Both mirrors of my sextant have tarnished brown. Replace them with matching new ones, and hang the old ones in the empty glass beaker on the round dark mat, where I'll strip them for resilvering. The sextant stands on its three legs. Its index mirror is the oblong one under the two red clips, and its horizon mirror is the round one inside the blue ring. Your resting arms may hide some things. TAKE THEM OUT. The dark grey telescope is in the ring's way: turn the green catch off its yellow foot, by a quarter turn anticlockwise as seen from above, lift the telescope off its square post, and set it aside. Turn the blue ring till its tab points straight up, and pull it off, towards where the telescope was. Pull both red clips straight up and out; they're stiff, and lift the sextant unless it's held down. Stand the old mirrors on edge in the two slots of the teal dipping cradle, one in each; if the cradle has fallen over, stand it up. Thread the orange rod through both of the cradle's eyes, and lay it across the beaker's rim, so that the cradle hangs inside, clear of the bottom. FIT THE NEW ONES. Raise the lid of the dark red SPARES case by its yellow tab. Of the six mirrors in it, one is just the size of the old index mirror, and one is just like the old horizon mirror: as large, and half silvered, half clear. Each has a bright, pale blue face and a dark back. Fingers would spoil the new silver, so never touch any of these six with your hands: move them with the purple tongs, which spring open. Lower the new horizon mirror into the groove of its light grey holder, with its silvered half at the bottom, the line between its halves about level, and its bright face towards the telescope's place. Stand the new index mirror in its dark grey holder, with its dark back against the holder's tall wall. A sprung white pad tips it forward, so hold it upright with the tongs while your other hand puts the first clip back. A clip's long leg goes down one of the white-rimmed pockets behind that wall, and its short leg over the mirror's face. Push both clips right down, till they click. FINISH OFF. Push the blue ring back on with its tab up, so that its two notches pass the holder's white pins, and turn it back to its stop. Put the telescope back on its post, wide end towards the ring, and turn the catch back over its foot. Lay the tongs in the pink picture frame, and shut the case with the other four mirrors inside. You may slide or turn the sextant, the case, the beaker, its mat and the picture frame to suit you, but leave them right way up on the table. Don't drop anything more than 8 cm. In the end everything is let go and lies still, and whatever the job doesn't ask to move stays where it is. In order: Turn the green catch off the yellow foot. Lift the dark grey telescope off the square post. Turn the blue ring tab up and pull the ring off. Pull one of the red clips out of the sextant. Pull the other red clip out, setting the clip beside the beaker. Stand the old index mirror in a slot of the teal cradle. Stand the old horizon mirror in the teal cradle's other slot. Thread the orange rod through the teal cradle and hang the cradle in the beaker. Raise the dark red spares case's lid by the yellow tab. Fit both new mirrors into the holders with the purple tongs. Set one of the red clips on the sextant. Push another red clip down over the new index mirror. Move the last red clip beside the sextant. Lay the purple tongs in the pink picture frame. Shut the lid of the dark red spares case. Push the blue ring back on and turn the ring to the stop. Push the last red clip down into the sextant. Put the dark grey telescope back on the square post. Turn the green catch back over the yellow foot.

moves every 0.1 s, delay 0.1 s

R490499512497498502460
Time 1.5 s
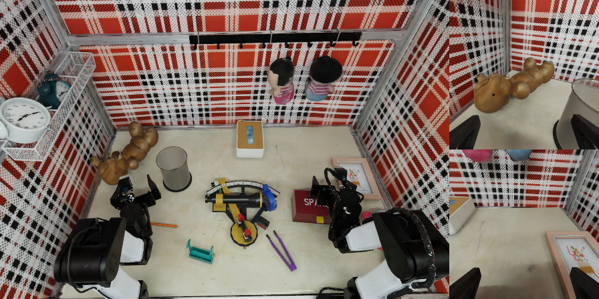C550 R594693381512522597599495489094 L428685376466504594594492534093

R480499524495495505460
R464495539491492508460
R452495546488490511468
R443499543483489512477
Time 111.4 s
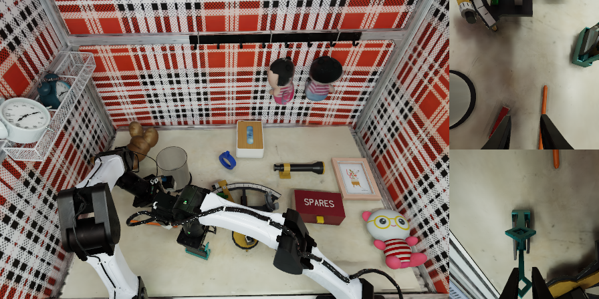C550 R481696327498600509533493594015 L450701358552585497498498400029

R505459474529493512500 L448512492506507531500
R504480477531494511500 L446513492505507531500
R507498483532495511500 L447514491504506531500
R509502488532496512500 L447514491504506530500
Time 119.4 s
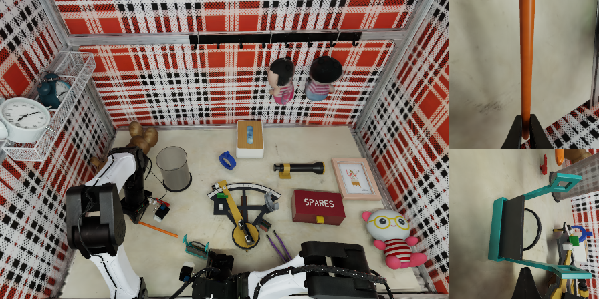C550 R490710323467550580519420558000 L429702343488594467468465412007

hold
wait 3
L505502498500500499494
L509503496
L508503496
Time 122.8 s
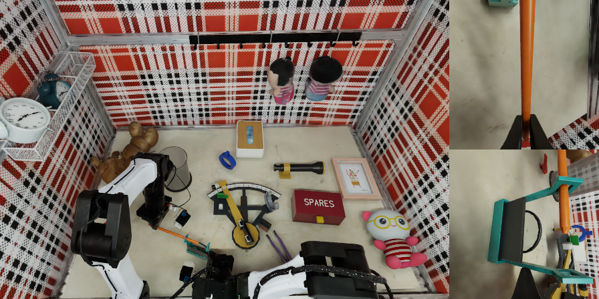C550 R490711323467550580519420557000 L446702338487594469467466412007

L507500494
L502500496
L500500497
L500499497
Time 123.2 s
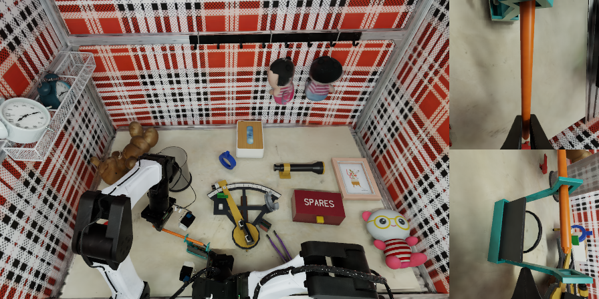C550 R490711323467550580519420557000 L449702337488594469467466412007

L500499497
L500500498
hold
hold
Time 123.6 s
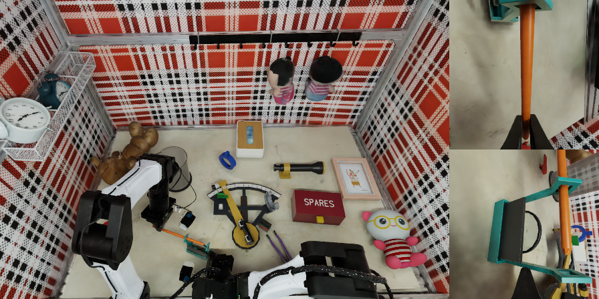C550 R490710323467550580519420557000 L449702337488594468468466411007

hold
hold
hold
hold
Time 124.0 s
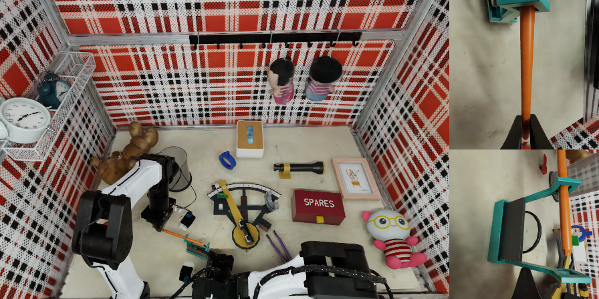C550 R490710323467550580519420557000 L449702336488594468468466412007

hold
L501501503500501500494
L502501506501503500494
L502501506
L501501506
L501501505
L501501505
L501501505
L501501505
L500501504
L500501503
L499501502
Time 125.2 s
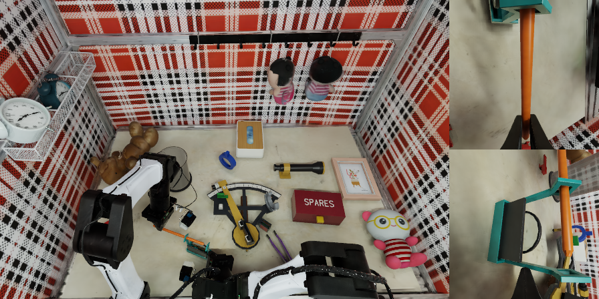C550 R490710323467550580519420557000 L449702337488594468467466412007

L499501502
L499501502
L500501502
hold
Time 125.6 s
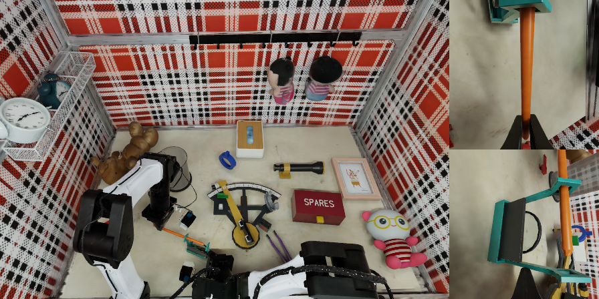C550 R490710323467550580519420557000 L449702337487594468466466412007

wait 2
L503500500
L506499498500501501494
L509499497
L510499496
L510499495
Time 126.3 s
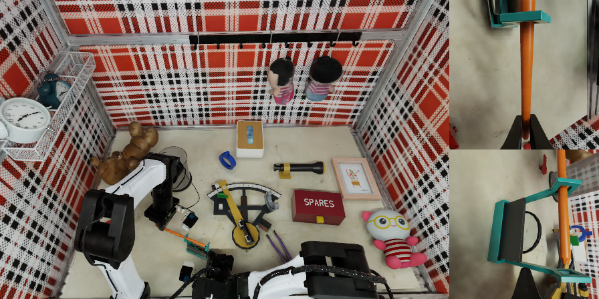C550 R490710323467550580519420557000 L451702337486594469464466413007

L510499494
L516499491499497500494
L521500489499497499494
L524500486499496499494
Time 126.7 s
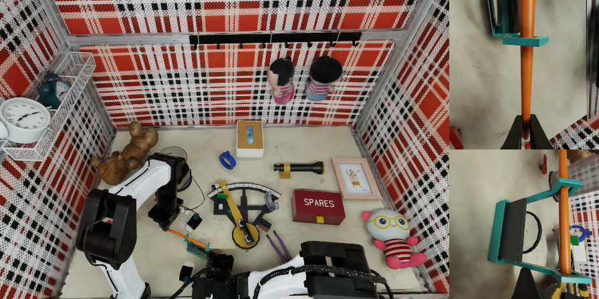C550 R490711323467550580519420557000 L454701336484594470463466414007

L527501485499496499494
L517501487499495499494
L509501490498494499494
L503501493498494499494
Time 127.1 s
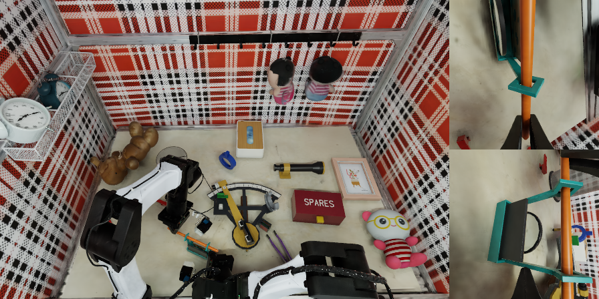C550 R490710323467550580519420557000 L461701334484594470462466414007

L501500494498495499494
L501500494498496499494
L501500494498496499494
L500500494499497499494
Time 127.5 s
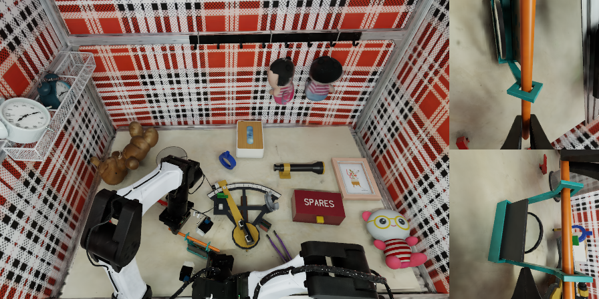C550 R490710323467550580519420557000 L462702334485594470463466413007

L500500495
L499499497
hold
hold
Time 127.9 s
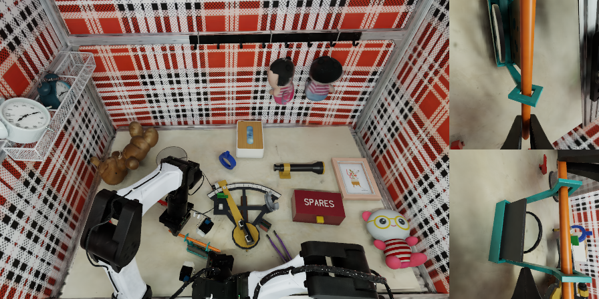C550 R490710323467550580519420557000 L462702332486594468465465413007

hold
hold
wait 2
R506496492 L500494502
R513492484 L500488502501500499494
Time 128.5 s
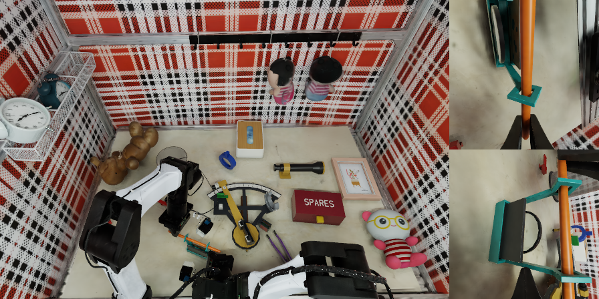C550 R490710323467550580520420557000 L462702332486594468465465413007

R521488477 L500481502502500498494
R529486471500502498500 L500475502503500498494
R541483479498508500500 L500468501506501497494
R552480489497514502500 L499464500507501496494
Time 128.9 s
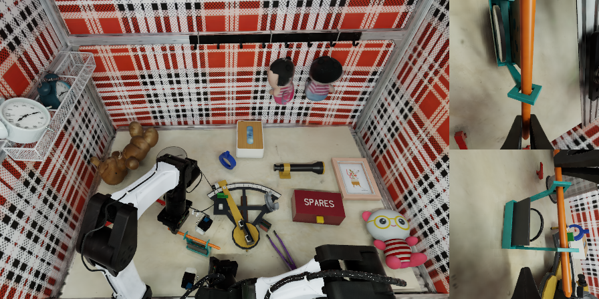C550 R493705316464550579523423559000 L462698333488595472466469411007

R559480503496520505500 L498460501511500495494
R561482510496523507500 L496457504514499494494
R561488515496524507500 L495456506517497493494
R561492518496525507500 L494457509519495492494
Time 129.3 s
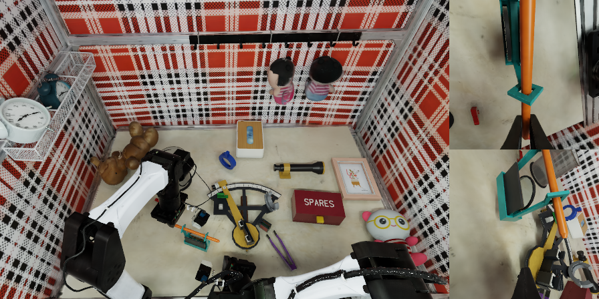C550 R505695315470552580541431559000 L461686334494599485466484407007

R560495520496525507500 L493460513521494493494
R559496521497525508500 L493463516522492493494
R558498520498525508500 L493467521523491493494
R557500519498525508500 L492468527524489494494
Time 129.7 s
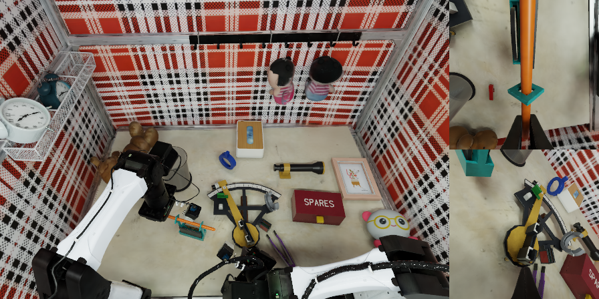C550 R519691320482554582563442552000 L458675336501600505472505404007

R556502518499525509500 L491469533525487495494
R556504517499525509500 L490468539526485495494
R555506514500524509500 L488468546527483497494
R554508513500524509500 L485467551527482498494
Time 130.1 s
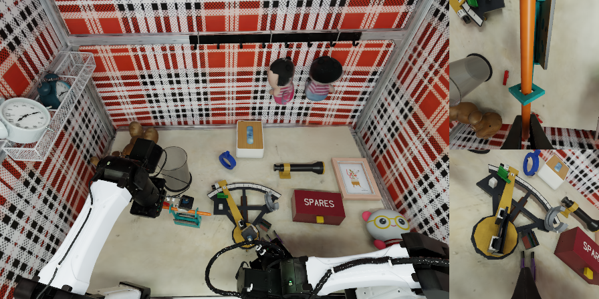C550 R532690326494556583582456536000 L454669340504597524485524404007

R553511512500524508500 L482467560525479499494
R553512512500524508500 L479467567523477500494
R552515510501524508500 L477470575518476501494
R552517508501524509500 L475475580513476501494
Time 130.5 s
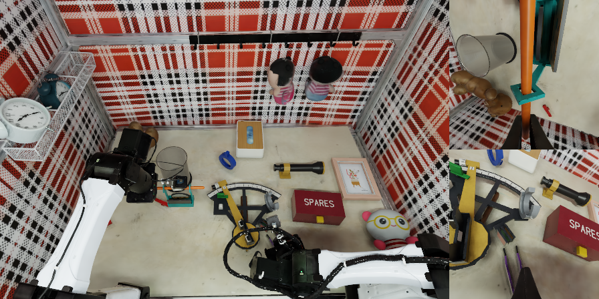C550 R546691330506557582594469514000 L449662353498592540503540408007

R551521507501523509500 L474481581511477501494
R550523507501523509500 L474485579510478502494
R549527507501523510500 L476490573509482502494
R547530506501523510500 L477493569508485502494
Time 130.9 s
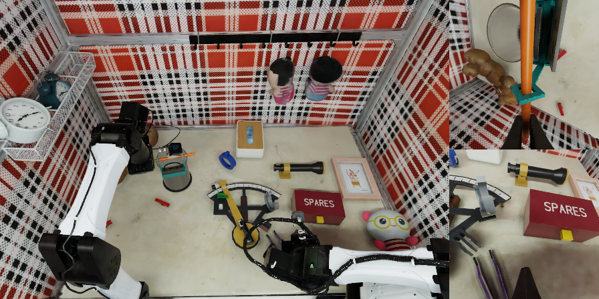C550 R560697334519557580598482490000 L442659374488590542522543412007

R546534508501521510500 L480500556507490501494
R544536511502519510500 L484504545506494501494
R537530515503513507500 L490502530506497501494
R527523518503506504500 L495495524507498501494
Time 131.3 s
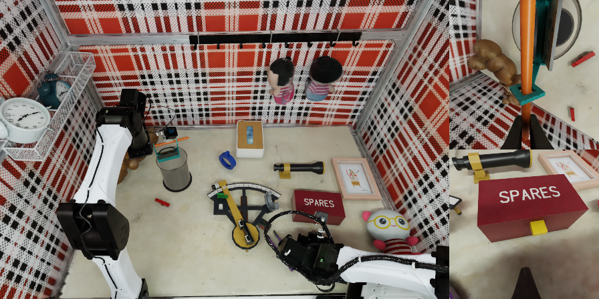C550 R576706337532559574593494464000 L437662387484590540530543415007

R511513514 L498491521508499501494
R501507508501497499500 L499490520508499501494
R497504502499496498500 L499492519508499501494
R500505498498497497500 L499492519508499501494
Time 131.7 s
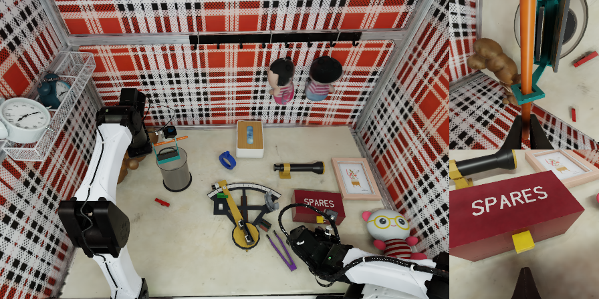C550 R581709342533557575591502459000 L436662388484590540530543415007

R503507496496497496500 L499493517507499501494
R504507495496498495500 L499495513505499501494
R504507495497498496500 L499497508503499501494
R504506495497499496500 L499499503
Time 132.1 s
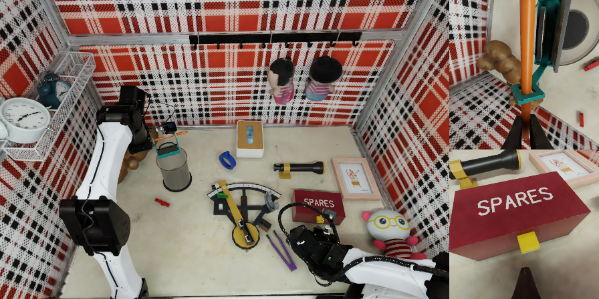C550 R580709342532557576592501461000 L436661392483588545530548418007

R503505496498499497500
R502502498
R501501499
hold
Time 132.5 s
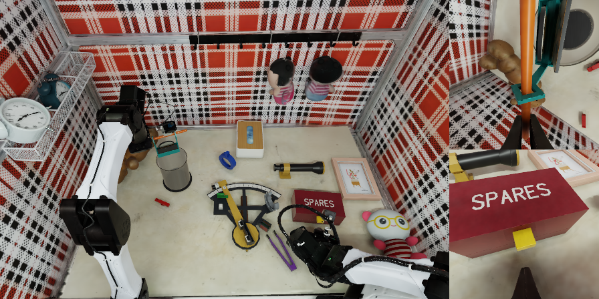C550 R581711341533558575592498461000 L436661393483587546530549419007

hold
hold
R503505508500501500500 L503504498
R505511516 L505507498
R507515522500502501500 L506510497
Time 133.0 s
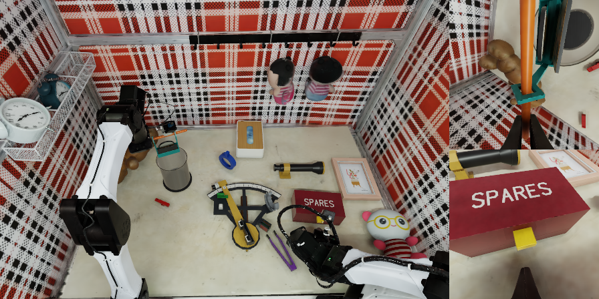C550 R582712342533558574592496462000 L436661393483587546531549419007

R505513526502501503500 L505511496
R498504526504499505500 L505509497
R495498523504498506500 L504507497
R494487518502498506500 L503505498503501500494
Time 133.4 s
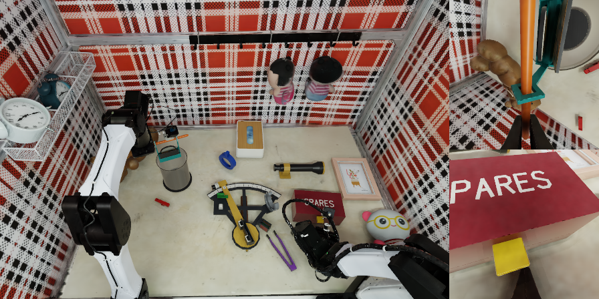C550 R585718346537560571591493459000 L436667393482588543531547417007

R495481513499499506500 L502505497503501500494
R495471513497499506500 L503516497
R496467513494500506500 L503526496
R500467514491500505500 L503535496
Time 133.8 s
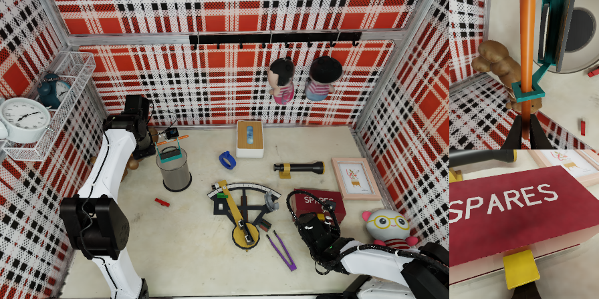C550 R584712350532563571592497460000 L436670393482587545531549418007

R502469514488500505500 L503530499
R503474515487499504500 L503521502505501500494
R502476516487498504500 L503516504506501500494
R501481516488498504500 L503508504506501500494
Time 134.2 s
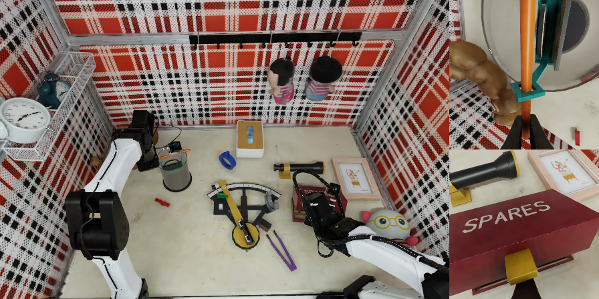C550 R585702355530570565591499459000 L436685391482590540531544416007

R501486515489498504500 L503502504506501500494
R500492510493498503500 L502500502506501500494
R499495505496499502500 L502503499504501500494
R499496503 L502501497
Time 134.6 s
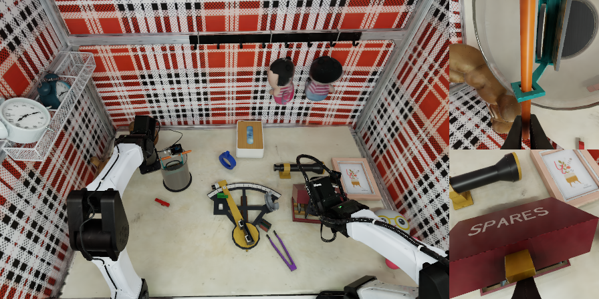C550 R585698359528577557592496461000 L436688393482588544531548418007

R499495505 L502501496
R499493507 L502500495
R499492508502500502500 L502500495
R499493507502501502500 L502500494
